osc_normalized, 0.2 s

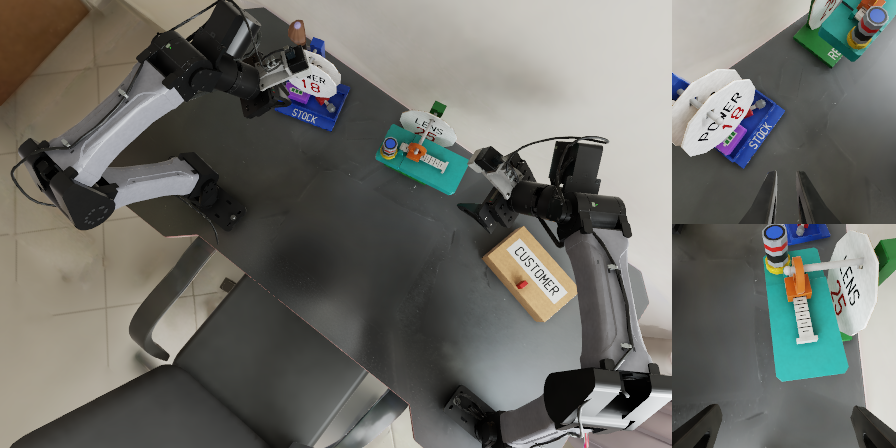R 337 -63 176, -3 65 -76, 100 6 1, 92. L 237 332 208, 46 -35 -81, -61 -80 0, 16. Camera -6 7 952, 15 12 -98, 63 -78 0

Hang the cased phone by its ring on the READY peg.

[-0.096, -0.065, 0.076, 0.013, -0.017, -0.011, -1.00, 0.000, 0.000, 0.000, 0.000, 0.000, 0.000, 0.65]
